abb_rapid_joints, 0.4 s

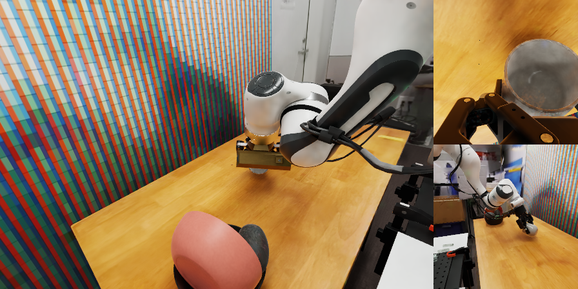R joints 76 49 -49 -119 4 159 88, 588 204 57, 39 -39 -83, 76 65 5, 74. Camera 188 685 424, 71 -55 -44, -64 -76 -8
MoveAbsJ [76.5,49.3,-48.7,-119.2,4.2,158.9,87.9], vmax, fine, tool0;
g_MoveTo 74.4;

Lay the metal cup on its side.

MoveAbsJ [84.5,60.2,-53.4,-119.8,1.5,161.9,93.1], vmax, fine, tool0;
g_MoveTo 34.2;
